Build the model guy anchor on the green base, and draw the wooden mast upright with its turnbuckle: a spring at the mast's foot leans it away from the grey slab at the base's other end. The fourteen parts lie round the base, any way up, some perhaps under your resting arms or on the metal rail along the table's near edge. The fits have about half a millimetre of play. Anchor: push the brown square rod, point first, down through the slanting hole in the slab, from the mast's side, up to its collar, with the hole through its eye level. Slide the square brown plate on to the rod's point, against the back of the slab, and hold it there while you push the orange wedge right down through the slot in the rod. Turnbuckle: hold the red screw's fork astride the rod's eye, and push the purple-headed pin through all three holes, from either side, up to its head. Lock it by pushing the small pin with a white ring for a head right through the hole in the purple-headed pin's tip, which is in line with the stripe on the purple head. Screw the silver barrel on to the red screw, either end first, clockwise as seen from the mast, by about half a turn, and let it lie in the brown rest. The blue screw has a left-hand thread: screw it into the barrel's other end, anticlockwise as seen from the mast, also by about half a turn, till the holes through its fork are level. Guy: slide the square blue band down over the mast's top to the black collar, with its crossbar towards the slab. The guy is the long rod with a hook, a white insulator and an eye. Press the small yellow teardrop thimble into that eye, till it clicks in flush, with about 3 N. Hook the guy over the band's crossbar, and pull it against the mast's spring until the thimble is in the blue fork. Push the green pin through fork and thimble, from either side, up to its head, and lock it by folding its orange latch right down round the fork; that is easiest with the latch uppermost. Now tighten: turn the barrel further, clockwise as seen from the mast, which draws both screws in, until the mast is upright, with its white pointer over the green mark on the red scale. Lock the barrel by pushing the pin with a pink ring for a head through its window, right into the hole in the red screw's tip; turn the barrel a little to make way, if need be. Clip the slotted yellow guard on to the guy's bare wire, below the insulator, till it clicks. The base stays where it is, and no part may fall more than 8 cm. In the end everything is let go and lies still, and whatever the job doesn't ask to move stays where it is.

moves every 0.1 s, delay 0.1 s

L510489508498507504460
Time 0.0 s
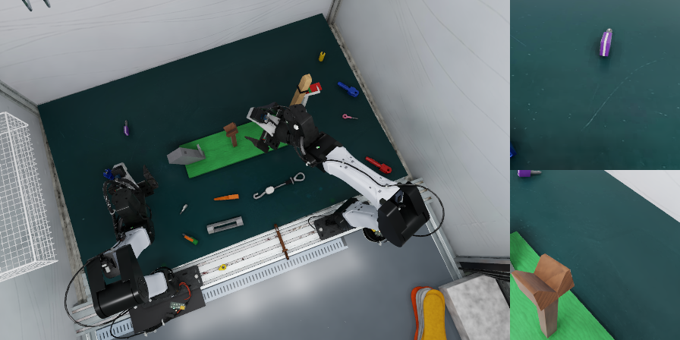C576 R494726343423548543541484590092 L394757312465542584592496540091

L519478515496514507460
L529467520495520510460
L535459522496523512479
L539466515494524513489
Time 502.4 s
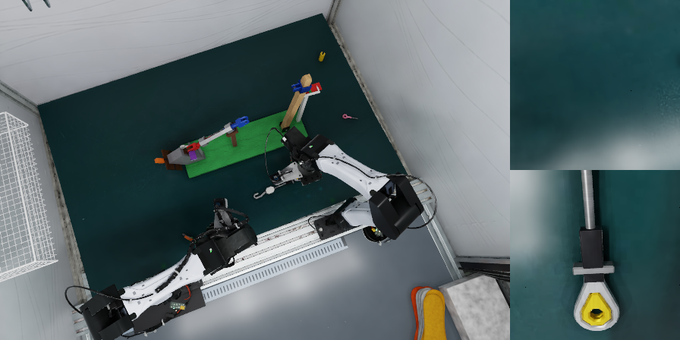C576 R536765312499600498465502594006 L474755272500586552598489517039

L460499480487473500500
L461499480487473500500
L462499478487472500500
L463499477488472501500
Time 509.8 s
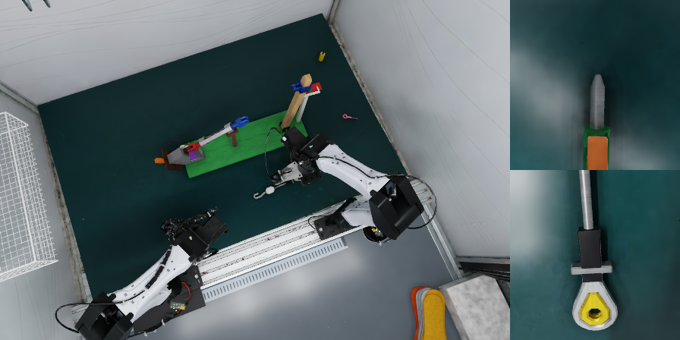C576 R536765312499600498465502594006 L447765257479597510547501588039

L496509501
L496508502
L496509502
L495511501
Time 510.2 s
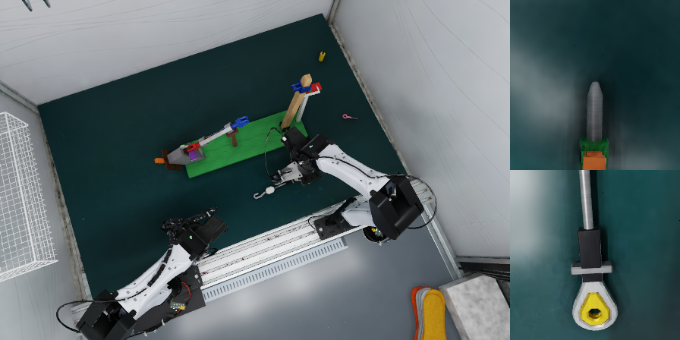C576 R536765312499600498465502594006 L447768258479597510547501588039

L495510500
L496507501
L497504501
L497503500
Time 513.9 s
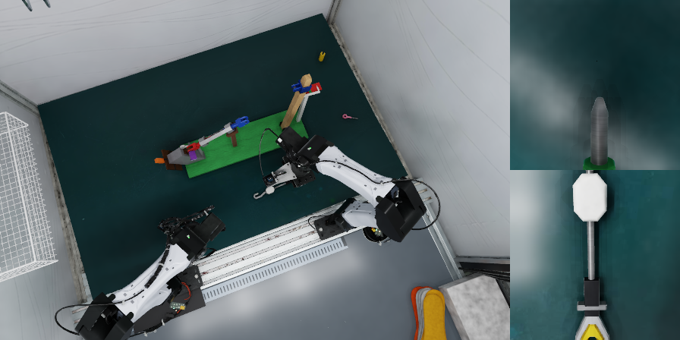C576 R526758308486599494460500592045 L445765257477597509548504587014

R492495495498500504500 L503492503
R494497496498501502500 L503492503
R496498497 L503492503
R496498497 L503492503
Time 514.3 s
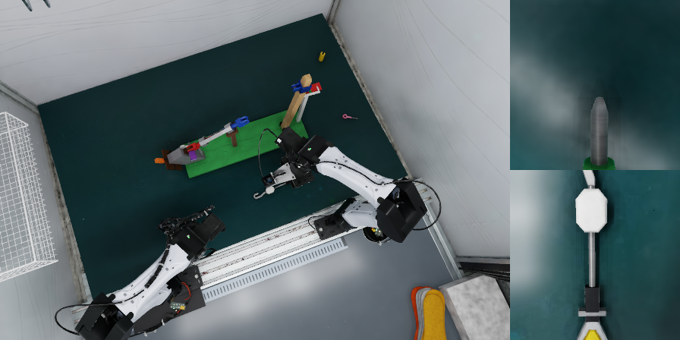C576 R525757307484598493460500592045 L445765257477597509548504587014

R496499498 L503492503
R497500497 L502493502
R497500498 L501496501
R497500498
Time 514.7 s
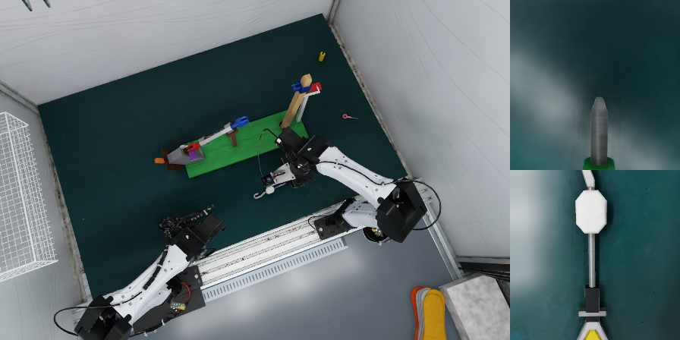C576 R524757307483598493460500592045 L445764258478597510548502587014

R497500498
R497500498
R497500498
R497500498
R498500499
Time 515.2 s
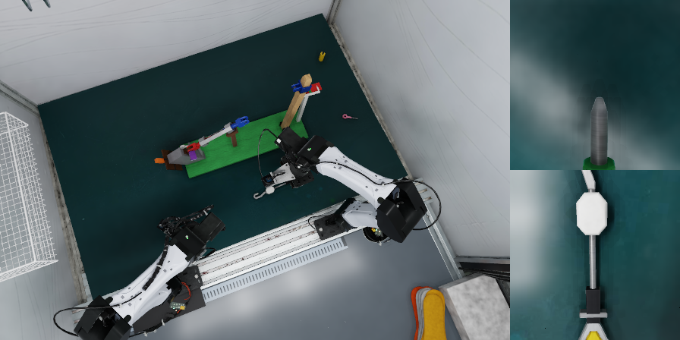C576 R524757307483598492461500592045 L445763258478597510548502587014

hold
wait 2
R489507497
R479515494500499501500
R472522491
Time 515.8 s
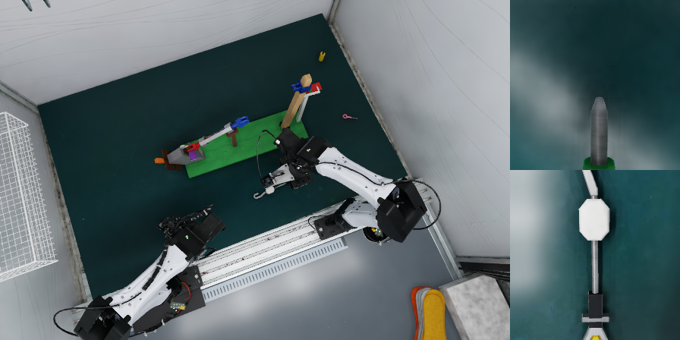C576 R523757306483598492460501592045 L445763258478597510548502587014

R470526492
R480521495
R483520495
R486519495
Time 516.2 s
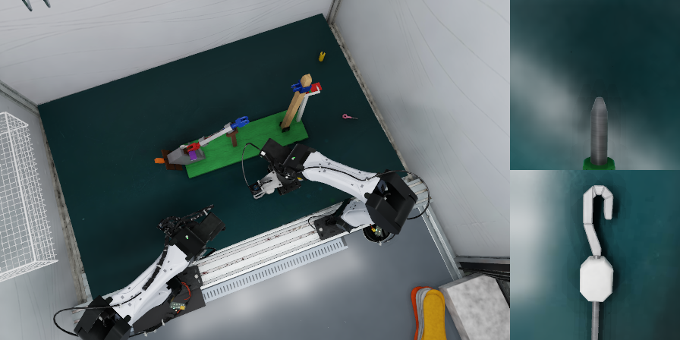C576 R514762302482598491458501591045 L445763258478597510548502587014

R486521493
R491519495
R496518499
R499517502
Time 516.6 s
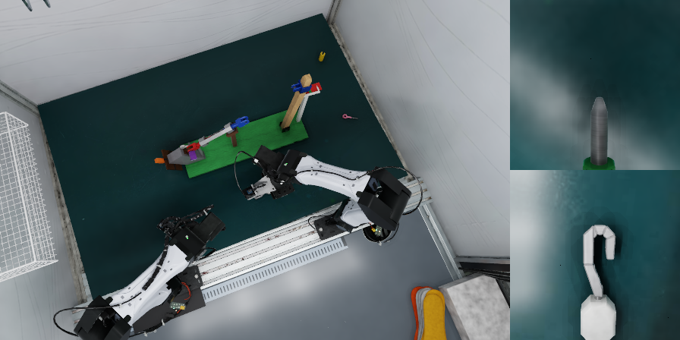C576 R509765300481598490458501591045 L445763258478597510548502587014

R501519502
R501519501
R501518501
R501517501
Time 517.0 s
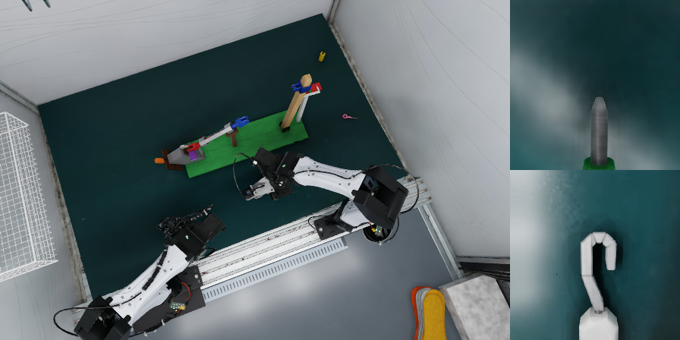C576 R509768299481598490460501591045 L445763258478597510548502587014

R501517501
R502517501
R503514501
R504511502
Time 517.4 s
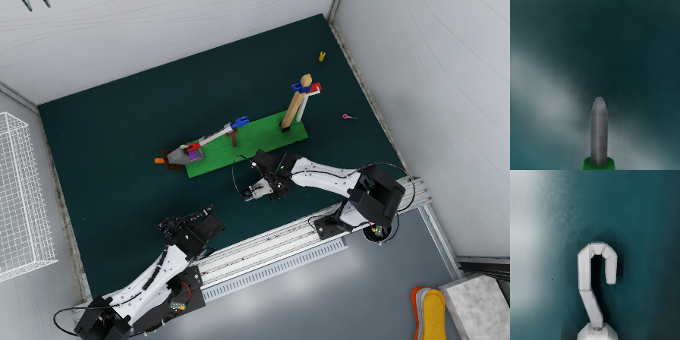C576 R508771299481598490460501592045 L445763258478597510548502587014

R504509501
R505510501
R505510501
R506510501
R506509501
R506509501
R506510501
R506510501
R506510501
R506509501
R506510501
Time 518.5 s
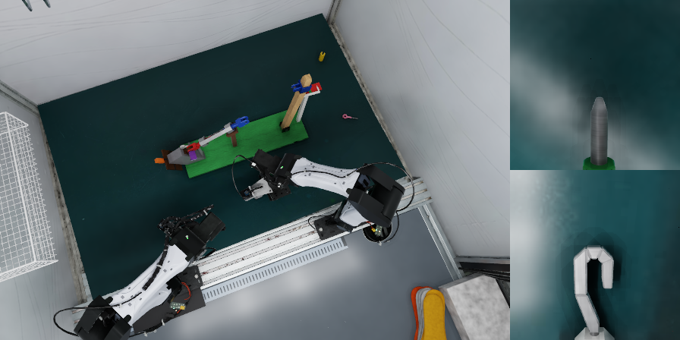C576 R508771299480598491460501592045 L445763258478597510548502587014

R505508501
R504507501
R504506501
R504506501
R504506501
R504506501
R504506501
R504506501
R504506501
R504505501
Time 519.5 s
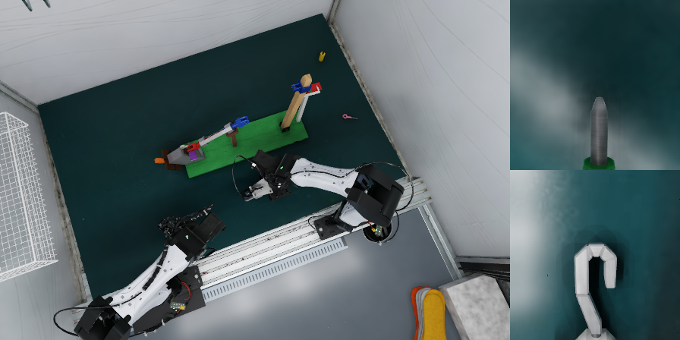C576 R508772299481598491460501592045 L445763258478597510548502587014

R502503501
hold
hold
hold
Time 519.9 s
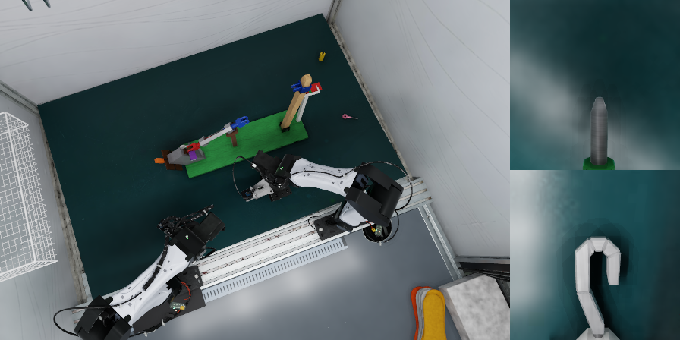C576 R509773299482598491460501592045 L445763258478597510548502587014

hold
R500501500500499500460
R501501500500499500460
R501500500500499500476
R501500499500500500480
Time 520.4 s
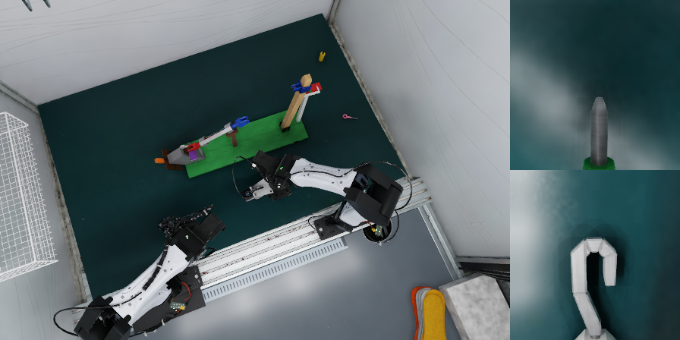C576 R509773300482598492460501592021 L445763258478597510548502587014

R500500499499500500480
R500500500500500501480
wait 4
R501485499
R501470499
R499470500
R497474502
R498484501
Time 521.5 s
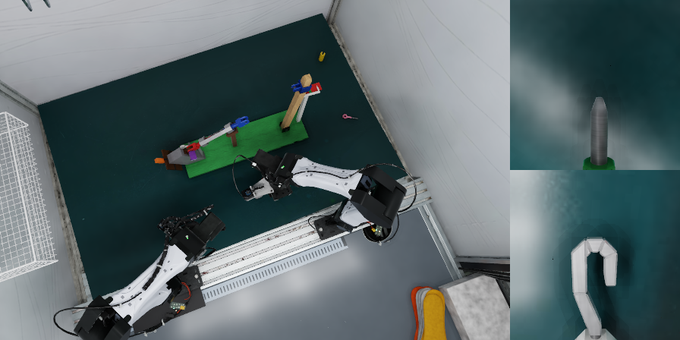C576 R509769300482598492460500592021 L445763258478597510548502587014

R501490500
R499490500
R498490501
R497490501
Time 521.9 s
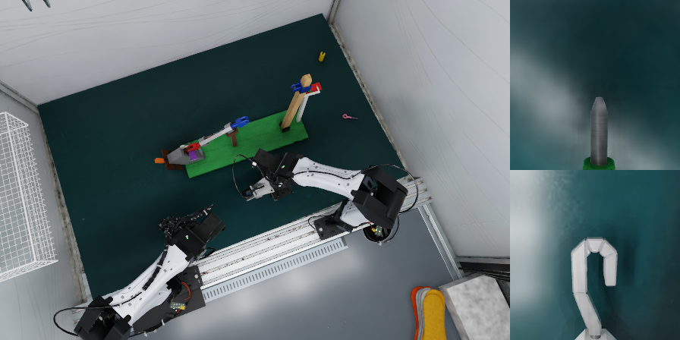C576 R509768299483598491460501592022 L445763258478597510549502587014

R497490502
R497490502
R497490502
R497490501
R497490501
R496490502
R496490502
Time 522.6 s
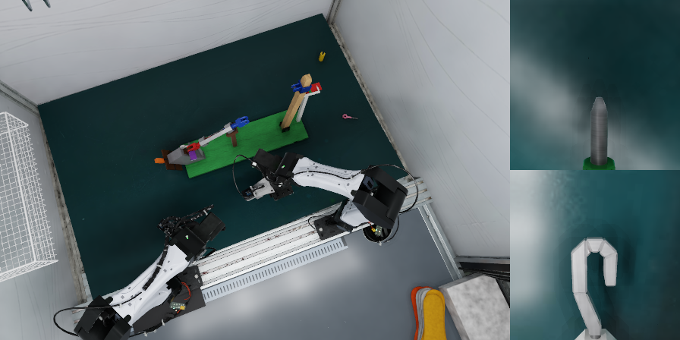C576 R510769299483598491460502592022 L445763258478597510549502587014

R495490502
R496490502
R496490502
R496490502
R496490502
R495490502
R496492502
R497495501
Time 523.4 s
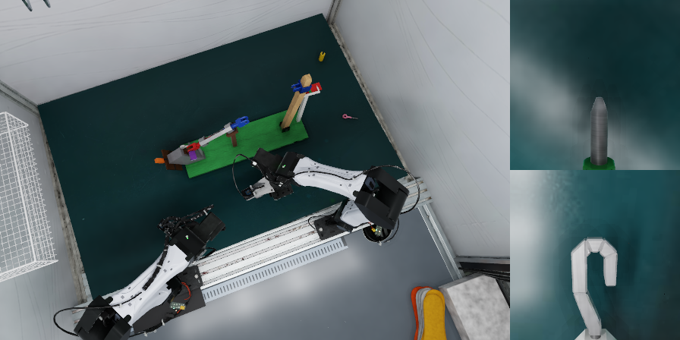C576 R509767300482598492460500592022 L445763258478597510549502587014

hold
hold
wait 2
R513494504501498500490 L510498509502502496490
R527490507503497500490 L521496519504504492490
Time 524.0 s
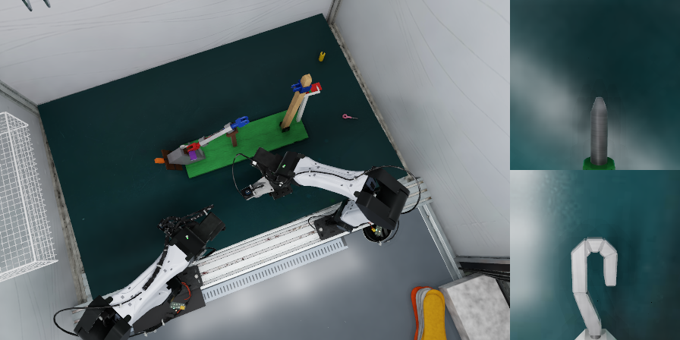C576 R509766300482598492460500592022 L445763258478597510549502587014

R539487509505496500490 L530494527506505488490
R536493505503496499490 L527496524505504489490
R540500500503494496490 L528495525505505488490
R544503498503493494490 L530493527506506487490
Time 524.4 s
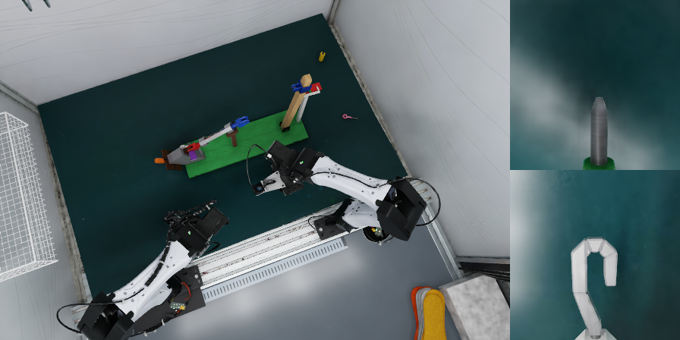C576 R516760303477597497459493591022 L451762264485598515552495585014

R551502498505493494490 L535491532508507485490
R540502498504494495490 L529492526507506487490
R528502499504497497490 L530491528507506487490
R520504499503500499490 L532488531508507486490
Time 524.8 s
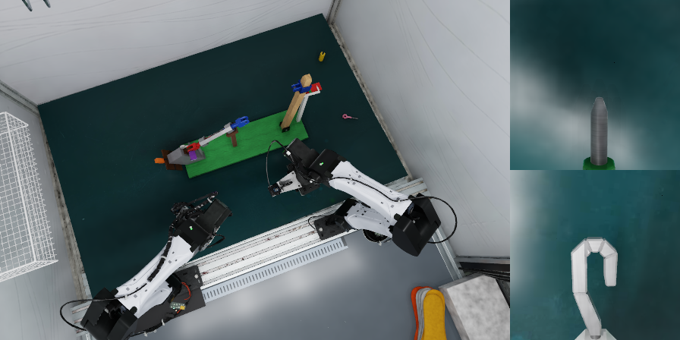C576 R528757304477597502456488589022 L458760271495598520555485582014

R518503501503503501490 L536486535510508485490
R510500504504507504490 L538482538512509484490
R502498507503509506490 L538480539512509484490
R496499508503511507490 L537479539512509484490
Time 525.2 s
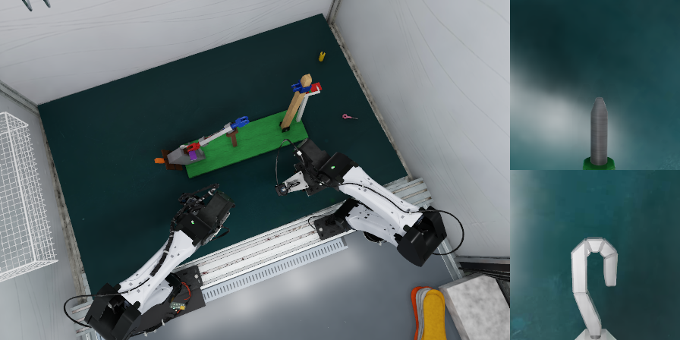C576 R531755305473596508460482590022 L466757279507596527558474577014

R493498510502513509490 L537477540513510484490
R490496512503514512490 L537475540514510485490
R489494513503514512490 L535474538515510485490
R488493514503515513490 L535471539516510485490
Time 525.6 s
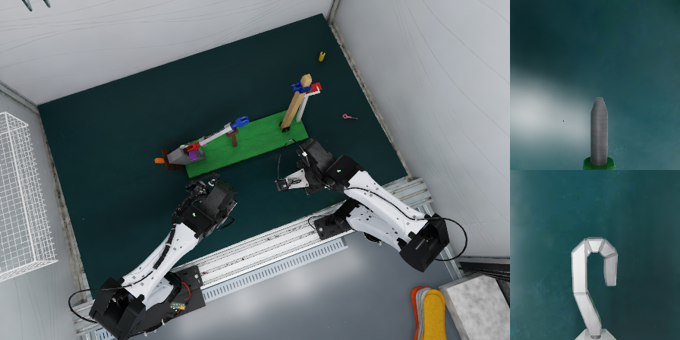C576 R530753307466593514472476593022 L474752289520592535560461570014

R487491515503515514490 L535469540517511485490
R488492515503515514490 L533469539516510486490
R487490516503515515490 L533466540518511486490
R486488518504515515490 L532463540519511487490
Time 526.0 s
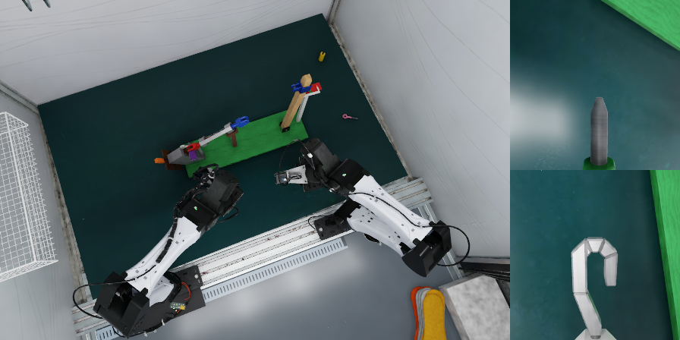C576 R527749311458588523488470595022 L481747298531585542560448560014

R487489518503514515490 L530463538518510487490
R486487519504515515490 L530460539520510487490
R486485521504515516490 L530458539521511487490
R487486520505514515490 L527460535520510488490
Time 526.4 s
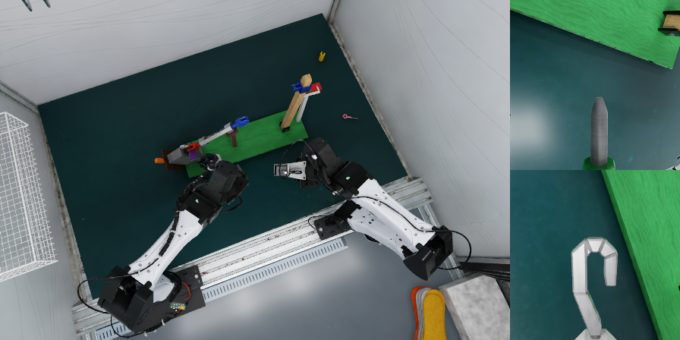C576 R524745314451581531504467594022 L488740307541576550560436548014

R487482524506516517490 L526458534520510489490
R486479526506518519490 L524456533521510489490
R484475530507520521490 L521459529520509490490
R484471532508521523490 L519463525518508491490
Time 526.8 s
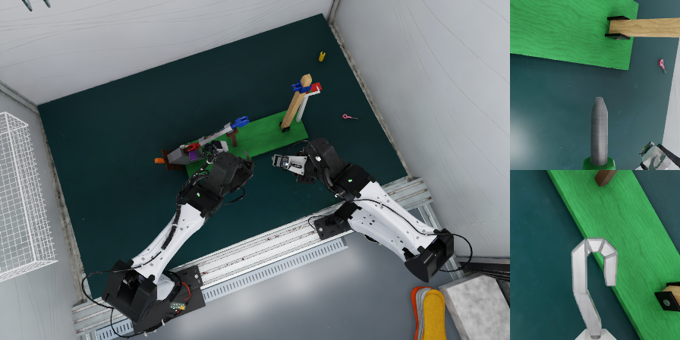C576 R522740319445573541522466591022 L493733315549567556559427535014

R484470532508520524490 L515471518514506492490
R484467532508520525490 L512476514511505493490
R484465532508520526490 L509479511509504494490
R484465532508520526490 L508481510508503494490
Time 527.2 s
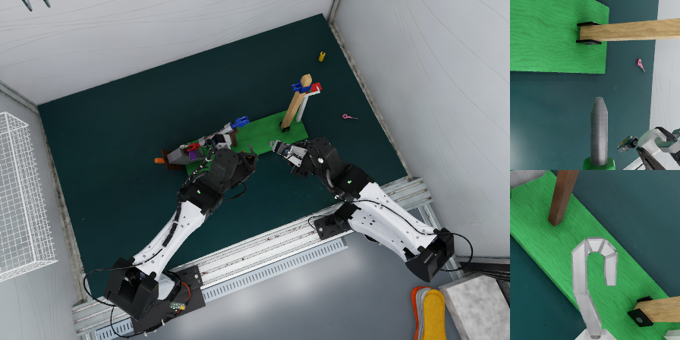C576 R518733326441560554544468584022 L495730318553562558558423528014

R485466532508520526490 L508481510508503495490
R487467533508521527490 L508481510508503495490
R488466532508520528490 L507481510508503495490
R490464531508520528490 L507482509508503495490
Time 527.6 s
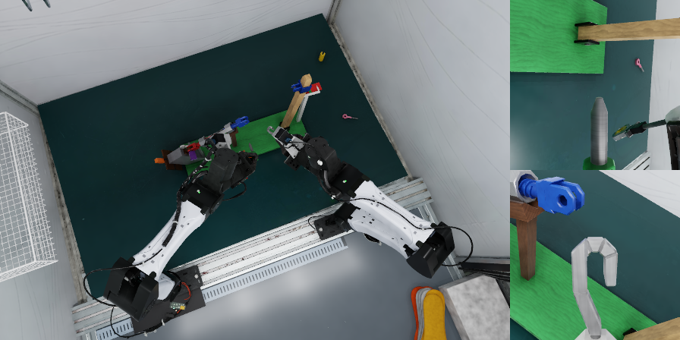C576 R514725333440545566563476574022 L495729318554561558558423528014

R492463530508520529490 L507483509508503495490
R493462529508520530490 L507483509507503495490
R496463527508519531490 L507483509507502494490
R498465526508519531490 L507483509507502495490
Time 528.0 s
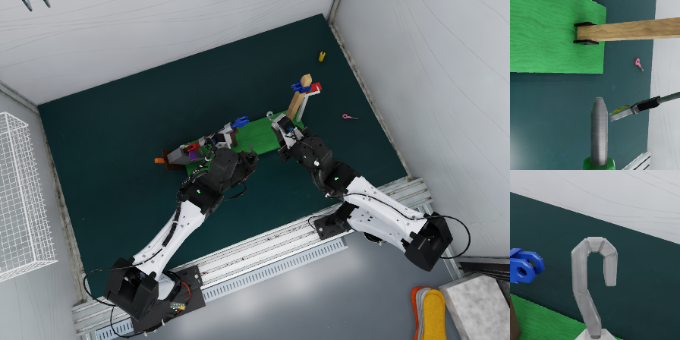C576 R511718340444530577578489561022 L495729318554561558558423527014

R500466524508518531490 L507483509507502495490
R502467522508518532490 L507483509507502495490
R505468520508517532490 L507483509507502495490
R507470518509516532490 L507483509507502495490
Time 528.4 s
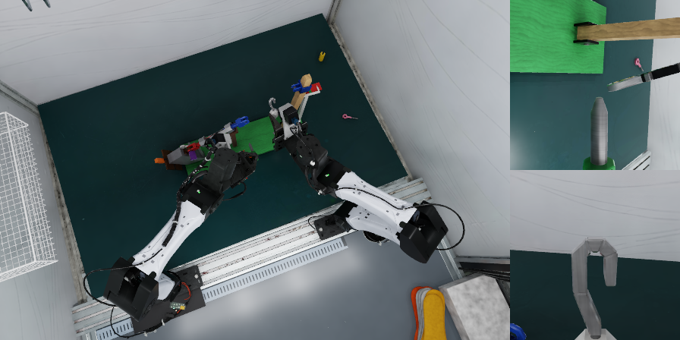C576 R509712347451515586587506548022 L495729318554561558558423527014

R507475513508513526490 L507484508507502495490
R508478511507512524490 L505487507506502496490
R509479509507511523490 L503491505504501497490
R509481509506510523490 L502494503503501498490
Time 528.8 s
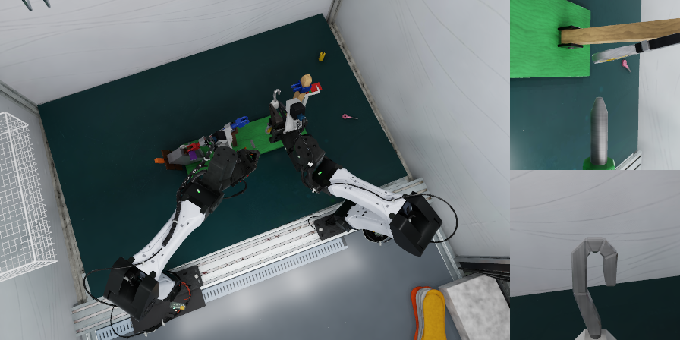C576 R510707351460502591589522539022 L496726319557557560555420523014

R508486506505508518490 L502495502
R508487505505507518490 L502496502
R508487505505508518490 L502497502
R508490504505507517490 L502497502
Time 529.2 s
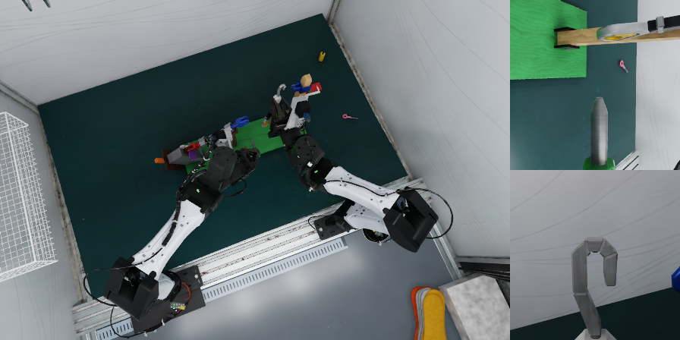C576 R512704354466495594588533534022 L496726320557556560555420523014

R508491503505506515490 L501497501
R508490503505506515490 L501497501
R507493501504505512490 L501497501
R505496501503504509490 L501497501
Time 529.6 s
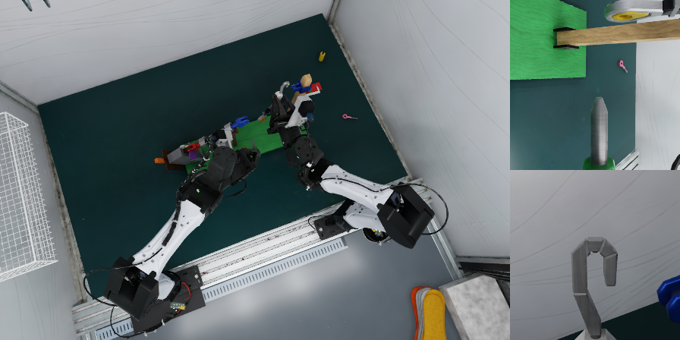C576 R513702355471489595586541530022 L497726320557556560555420523014

R504497499502502507490 L501497501
R503498499502502506490 L501497501
R503498499502502505490 L501497501
R503499499502502504490
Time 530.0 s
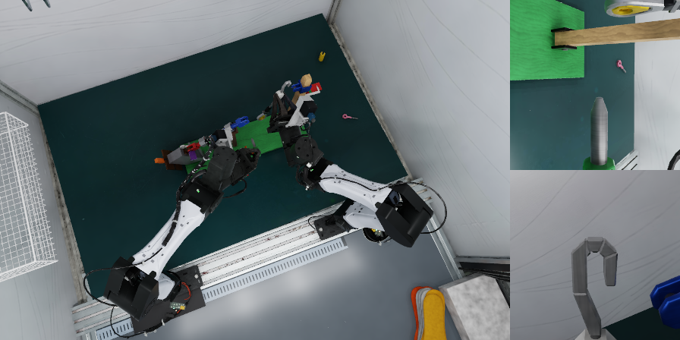C576 R513702355473488596585544529022 L497725320558555560555419522014

R502498499502501504490
R502498499502501504490
R502499499502501504490
R503499499502502504490
R503499499502502504490
R503498499502502504490
R502499499502501504490
R502498499502501505490
R502499499502501505490
R503499499502502504490
R503499499502502504490
R503499499502502504490
R502499499502501504490
R502498499502501504490
R502499499502501504490
R503499499502502504490
R503499499502502504490
R503499499502502504490
R502499499502501504490
R502499499502501504490
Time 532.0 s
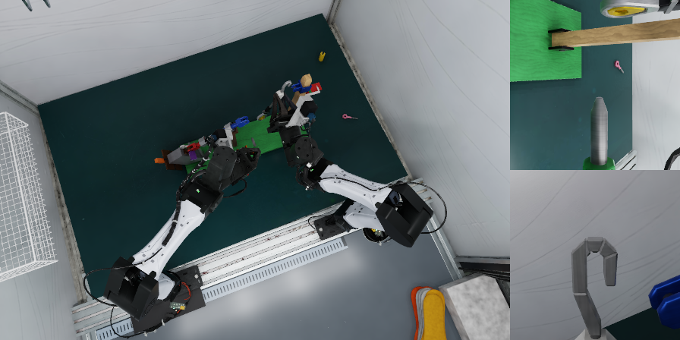C576 R513701355473488596585544529022 L497725320558554561554419521014

R502499499502501504490
R502500499502501503490
R502501499501501503490
R502502499501501503490
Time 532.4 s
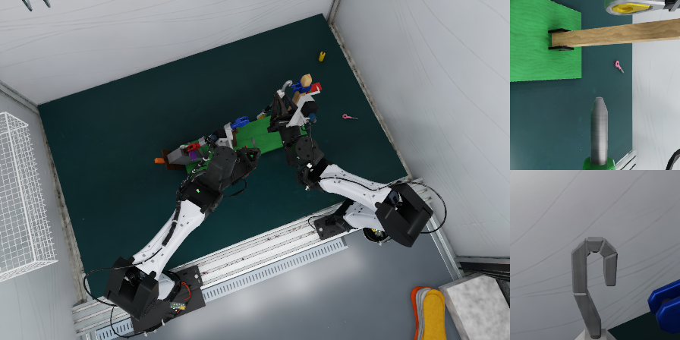C576 R514701355474487596584545529022 L497725320558554561554419521014

R501502499
R502503499
R503504500
R506505501
R508505502
R508504502
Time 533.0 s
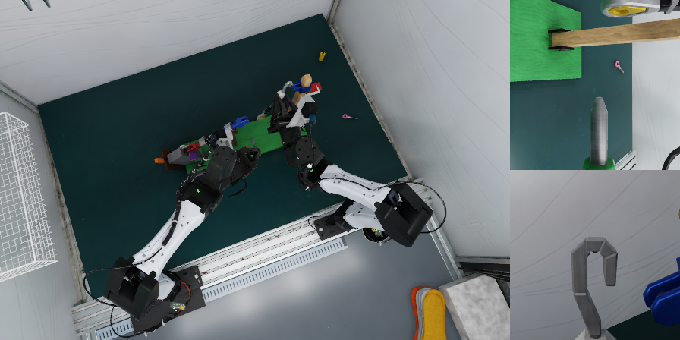C576 R514702355474487596584545529022 L497725320558554561554419521014

R508502502
R509501503502500502490
R509500502502499503490
R507498501503499503490
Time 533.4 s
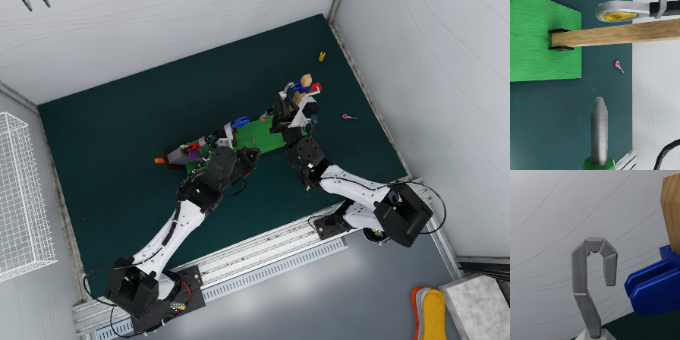C576 R515704356474488596585544528022 L497725320558554561554419521014

R505496499503499503490
R504494498503499504490
R504494499503500504490
R505494499503500504490
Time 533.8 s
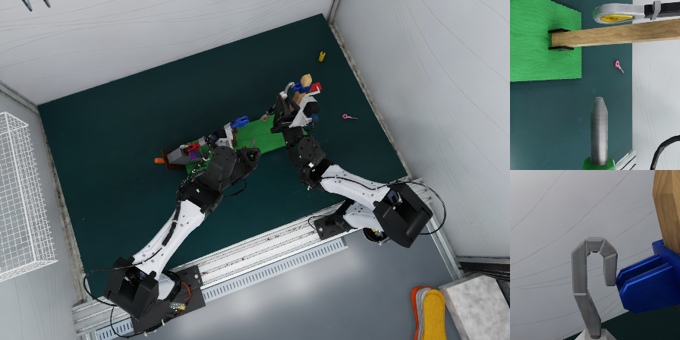C576 R516705356473489596585544529022 L497725320558554561554419521014

R505494499503500504490
R505494499503500504490
R505494499503501504490
R505494499503501504490
R505494499503501504490
R505494499503501504490
R505494499503501504490
R505495499502501503490
R505495499502501503490
R505495499502501503490
R505495499502501503490
R505495499502501503490
R505495499502501503490
R505495499502501503490
R505495499502501503490
R504496500502501502490
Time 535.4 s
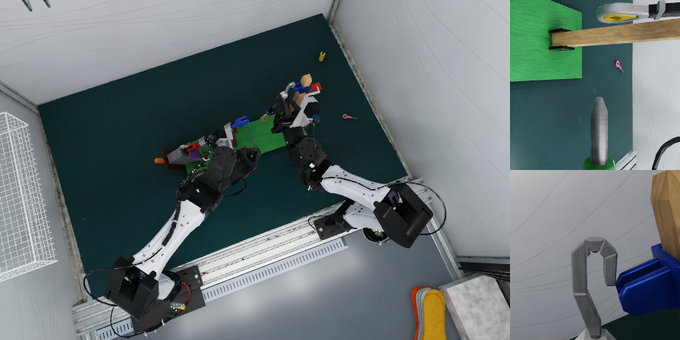C576 R516704356473487596584545529022 L497725320558555561554419521014

R503498500
hold
hold
hold
